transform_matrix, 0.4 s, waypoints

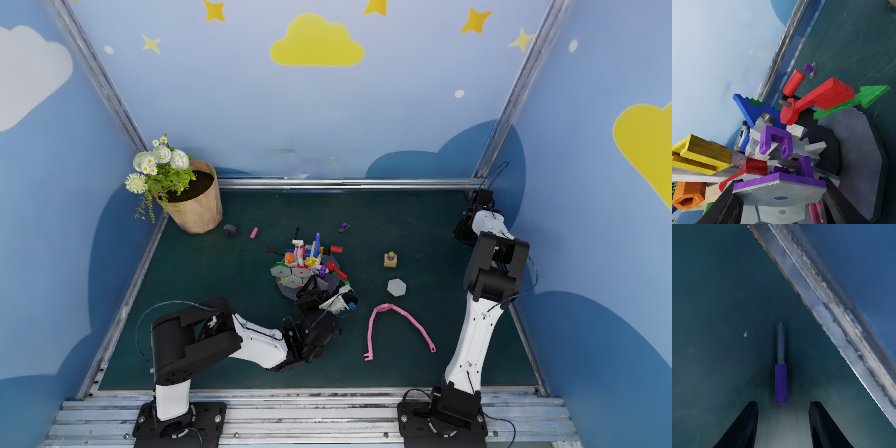R 518 -505 26, 34 -25 -91, -58 -81 0, 34. L 300 -11 116, 98 -5 -17, -17 -47 -87, 53. Camera -122 -54 889, 63 0 -77, 0 -100 0
right matrix: 0.736 -0.582 0.345 0.518 -0.527 -0.813 -0.248 -0.505 0.424 0.001 -0.905 0.026; gripper: 0.034
left matrix: 0.038 -0.171 0.985 0.300 -0.881 -0.471 -0.048 -0.011 0.471 -0.866 -0.169 0.116; gripper: 0.053

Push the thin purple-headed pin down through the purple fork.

right matrix: 0.744 -0.568 0.352 0.524 -0.514 -0.823 -0.243 -0.508 0.427 0.000 -0.904 0.015; gripper: 0.033
left matrix: 0.038 -0.171 0.985 0.300 -0.880 -0.472 -0.048 -0.011 0.473 -0.865 -0.168 0.116; gripper: 0.012
